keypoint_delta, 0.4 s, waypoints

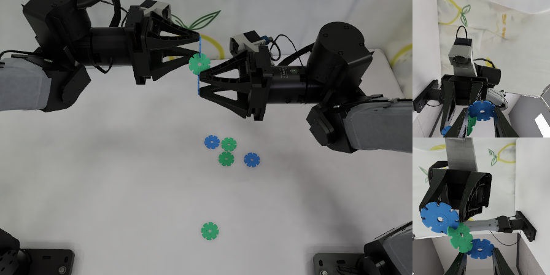R -2 410 310, -100 -1 0, -1 99 -12, 31. L -25 382 362, 100 0 0, 0 -98 20, 31. Camera 640, -1 88 47, 100 1 0

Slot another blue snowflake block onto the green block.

R500498502500511499500489501 L500499500500511498500490502
